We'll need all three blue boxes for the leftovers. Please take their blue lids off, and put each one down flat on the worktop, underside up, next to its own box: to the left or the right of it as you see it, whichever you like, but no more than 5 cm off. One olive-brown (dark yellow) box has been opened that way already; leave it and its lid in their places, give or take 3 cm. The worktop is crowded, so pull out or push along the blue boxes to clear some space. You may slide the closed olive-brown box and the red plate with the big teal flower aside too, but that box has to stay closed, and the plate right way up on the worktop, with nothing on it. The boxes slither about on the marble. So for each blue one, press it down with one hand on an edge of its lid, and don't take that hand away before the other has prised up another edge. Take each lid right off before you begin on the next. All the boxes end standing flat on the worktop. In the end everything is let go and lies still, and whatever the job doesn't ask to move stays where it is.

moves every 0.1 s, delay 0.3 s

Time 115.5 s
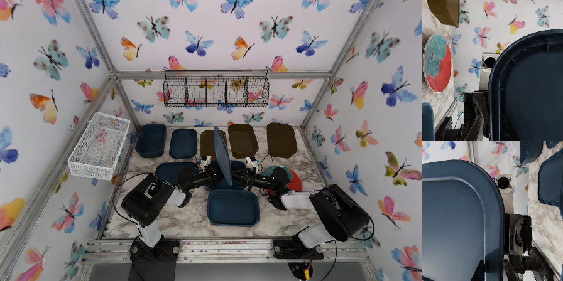C550 R522672349403497524496600495019 L518675353595491529490401503020

R500502498 L502507505
R500502498 L502506504
R500503498 L502506504
R500502498 L502506504
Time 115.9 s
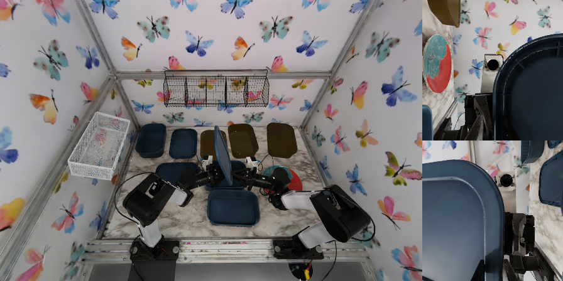C550 R523671349403496524495600496019 L520675353595492529490401504020

R500503498 L502506504
R500503498 L502506504
R500503498 L502506504
R500503498 L502506503
R500503498 L501505501
R500503498 L501505500
R500502498 L501504500
R500502498 L501504500
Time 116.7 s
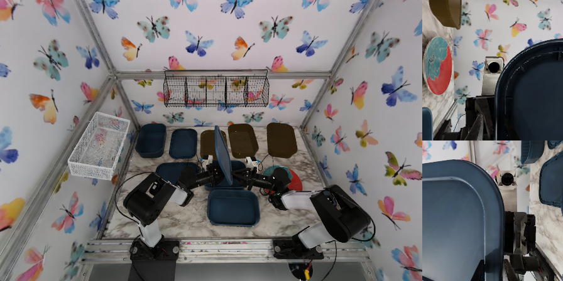C550 R523671349403496524495600496019 L520676354595492530490401504020

R500502498 L501504500
R500502498 L501504500
R500503498 L501504500
R500502499 L501504500
R500502499 L500503500
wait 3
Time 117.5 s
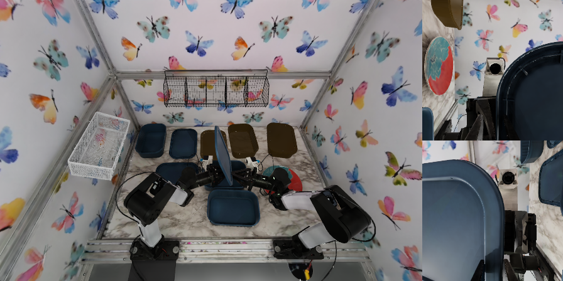C550 R523671348403497524495600495019 L520677354595493531491401505020

L500501499500501500480
L500501499500501499480
L500502500499501500494
L500503500
R500498500 L500502499
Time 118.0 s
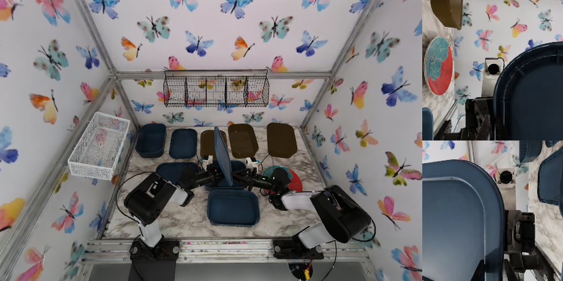C550 R523672348403497524496600494019 L520676355595492531490401505004

R500498500
R500498500
R500498500 L500502500
R500498500
R500498500
R500498500 L500502500
R500498500
R500498500 L499502500
L499502500
hold
R499498500 L499502500
L499502500
L499502500
L500502500
hold
L500502499
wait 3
L500502500
L500502500
L500502500
L500502500
L500502499
L500502499
L500502499
L500502499
L500502499
R500499500501500500520 L501502499
R500499500501500500520 L501502499
R500499500501500500517 L500502499
R502503503
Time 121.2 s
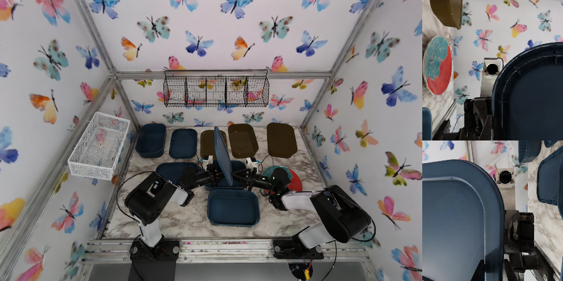C550 R523672348403497524496600494019 L521676355595492531490401506002

R502503503 L499498501
R502503503
R504505503498502499500
R506505503498502498500 L500498500
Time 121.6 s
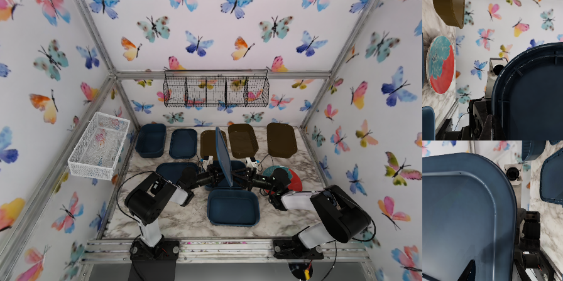C550 R522671347403496522495600496037 L521677354595494530491401506002

R516510502497503496500 L495496498501499499498
R527514502496504493500 L489494497502499498498
R533515501497505486500 L476493494503498502498
R535516501497506480500 L463493491504498506498
R530522498495504473500 L457489489505498512498
R526530499491504469500 L458489487507500517498
R526538498488504466500 L460501484504501522498
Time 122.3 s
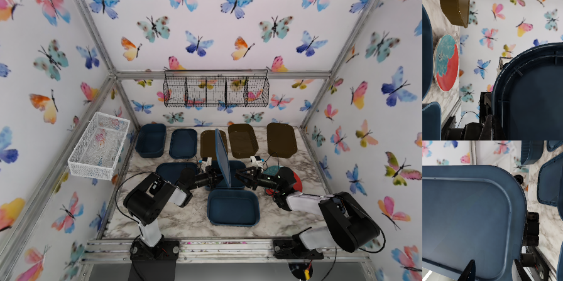C550 R528668348403499525499600501037 L517680353595498530495400508002

R529542495486505464500 L460516483500502526498
R533541493487506462500 L461525484496502528498
R535538491489506461500 L461523484496502528498
R537538488489506461500 L460520482497502528498
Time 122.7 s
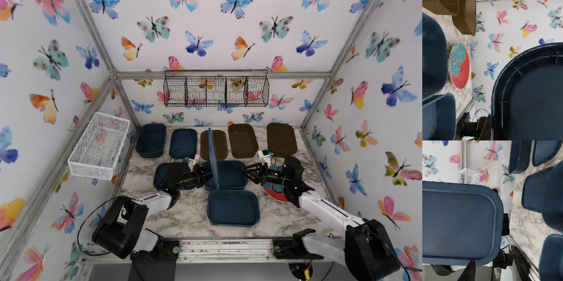C550 R534664349405516528519598508037 L503675351594510533510401500002

R538539485489506462500 L459519480498502527499
R539538484489506462500 L458518479498502527499
R540534484490506463500 L457517480499501528499
R540531485491506463500 L456516481500501529499
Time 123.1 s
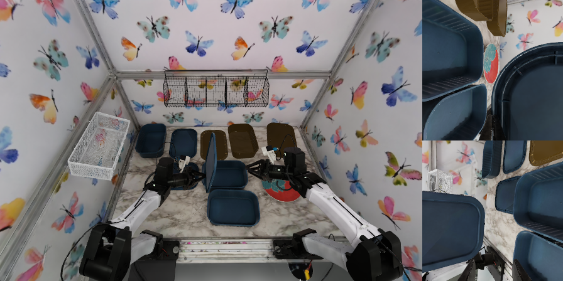C550 R539664350415542533546588508037 L491679348587535533537407502002

R540531485491505463500 L455514481501501529499
R539533484490505468500 L454513482501501529499
R539534484490504472500 L453512483501500529499
R537537483490504479500 L453511484501500529499
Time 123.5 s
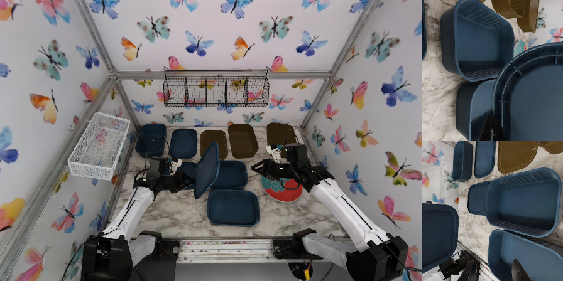C550 R546665350432562538569572507037 L478684344575558531560420503002

R535536484490503485500 L453510485502500529499
R533535485490502489500 L452509486502500529499
R532538483490502491500 L452508487502500530499
R526534481490501493500 L451507488502499530499
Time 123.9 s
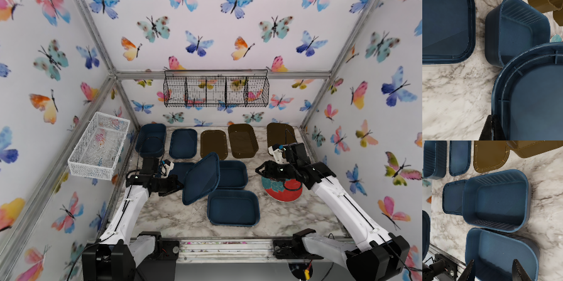C550 R552669350446574539582557505037 L465688340558576530579439503002

R520529480490500494500 L451506489503499530499
R514522482491499496500 L449506489503498530499
R511519482491500496500 L449506489503498530499
R509519481490500497500 L448508488502498530499
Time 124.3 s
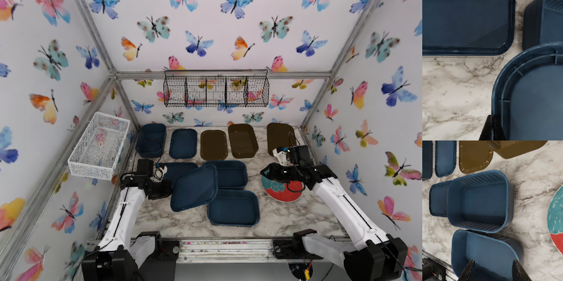C550 R558674350451577540585553503037 L452691335536589529593462501002

R509519481490500497500 L448511487501498530499
R509519482490501497500 L450513487500497529499
R509519482490501497500 L453514489501497528499
R510520482490501496500 L462523494502497522499
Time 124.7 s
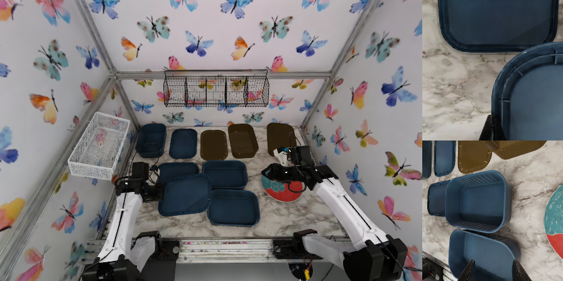C550 R559674350451577540585552504037 L439693332511594532599488500002

R510519482490501496500 L470531499504497517499
R510519482490501496500 L479523503504497511499
R510519482490501497500 L486522508506497508499
R510520482490501497500 L491519512508497506499
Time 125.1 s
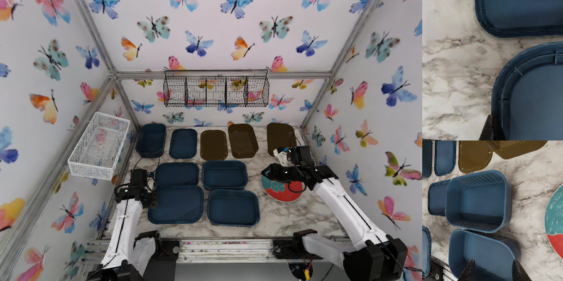C550 R559674350450577540585553504037 L429699328491595529600509499002

R510519482490501497500 L494522510507496504499
R509519482490501497500 L496520509505496503499
R509519482490502497500 L498514511506496503499
R509519482490502497500 L498512511506496503499
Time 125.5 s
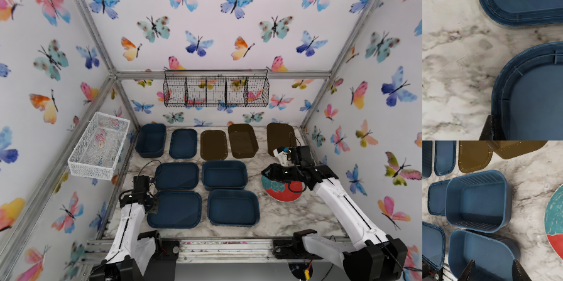C550 R559674350450577540585552505037 L426710326485595528599516498002

R509519482490502497500 L498509509506495502499
R509518483490502497500 L496507507506494502499
R509518483490502497500 L496506507506494502499
R509516484490502497500 L496506506505495502499
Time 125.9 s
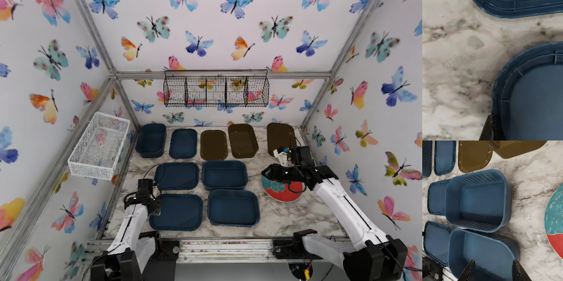C550 R559674350450577540585552505037 L427716327485595528598517496002

R508515485491501497500 L496507505504495502499
R508515485491501497500 L496504505504495501499
R508515485491501497500 L496504505504495501499
R508515485491501497500 L496504505504495501499
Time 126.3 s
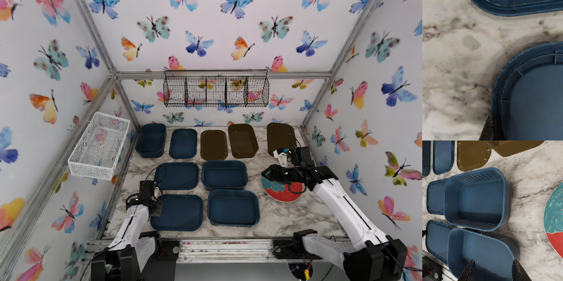C550 R559675349450577539585552504037 L428719327485594529598517497002

R508515485491501497500 L496503504504495501499
R508515485491501497500 L496501503504495501499
R508515485491501497500 L496499504504495501499
R506513486492501497500 L496499503504495501499
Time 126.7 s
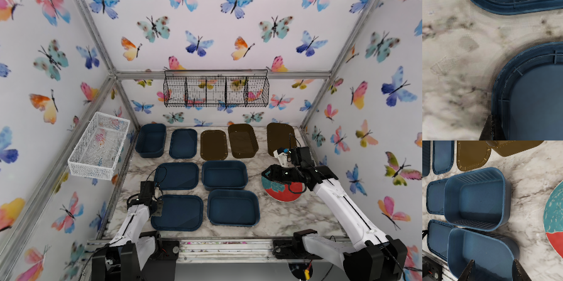C550 R559675349451577539585552504037 L428721327485594529598517497002

R504509489494501498500 L496499503504495501499
R503505493496500498500 L496499503504495501499
R503503496 L497499503504495501499
R502503497 L497498503504495501499
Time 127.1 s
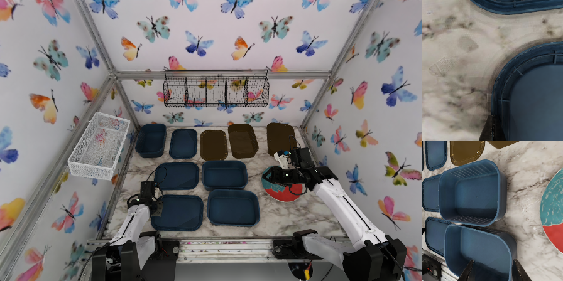C550 R561678347452580536586551501037 L428721327485594529598517497002

R502502498 L496499503504495501499
R502502498 L496499503503495501499
R502502499 L496499503503495501499
R502502499 L496498502503495501499
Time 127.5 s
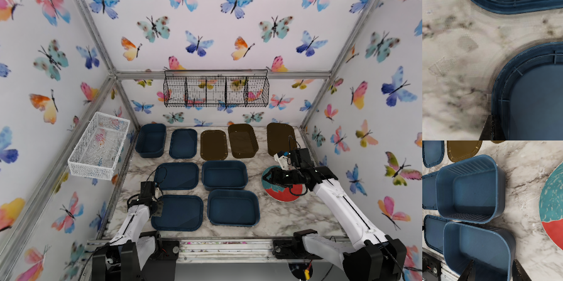C550 R561679346452581534586551500037 L428722327485594530598517497002

R502502499 L496498502503495501499
R502501499 L496498502503495501499
R502502499 L497498502503495501499
R502501499 L496498502503495501499
L496498502503495501499
L496498502503495501499
L496498502503495501499
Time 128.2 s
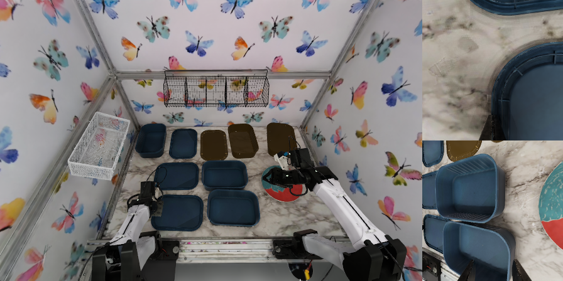C550 R561679346452581534586551500037 L427722328485594530598517497002

L496498502503495501499
L497499502503496502499
L497499502503497501499
L498499501
L498500501
L499500501
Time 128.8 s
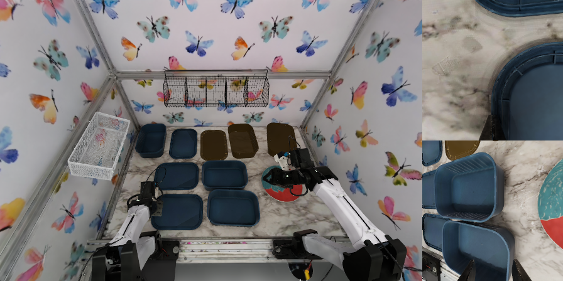C550 R561679345453582533586550499037 L427721328484594531598517500002

L498500501
L498500501
L498500501501499501519
L499500502501500501519
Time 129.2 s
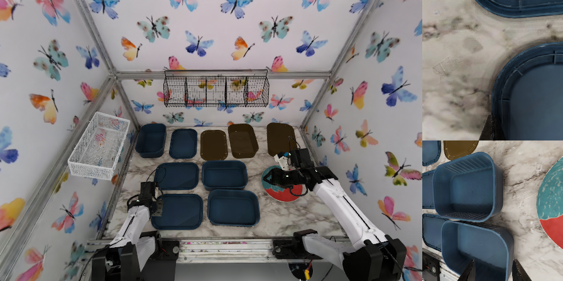C550 R561679345453582533587550499037 L427721328483594531598517500002

L498490501501500501514
L497482500
L498462500
L500447501
L505441498
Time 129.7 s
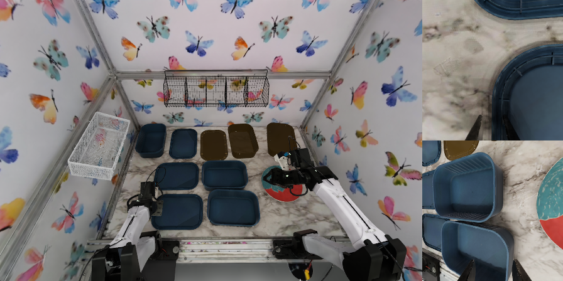C550 R561679346453582533587550499037 L427720328483593532598517501020

L511444492496500501500
L511460487493499500500
L507472485492498501500
L501488485493497501500
